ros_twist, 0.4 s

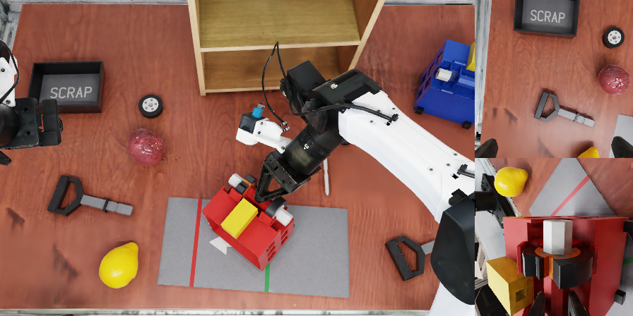R 244 -26 143, -40 56 -72, 51 -52 -68, 20. L 316 343 243, 36 5 -93, 12 -99 0, 94. Camera 22 22 855, 37 0 -93, 0 -100 0

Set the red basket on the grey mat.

right_twist: {linear: {x: -0.002, y: -0.002, z: -0.006}, angular: {x: 0.01, y: 0.03, z: -0.01}}
right_gripper: {position: 0.000}
left_twist: {linear: {x: 0.000, y: 0.000, z: 0.000}, angular: {x: 0.00, y: 0.00, z: 0.00}}
left_gripper: {position: 0.094}
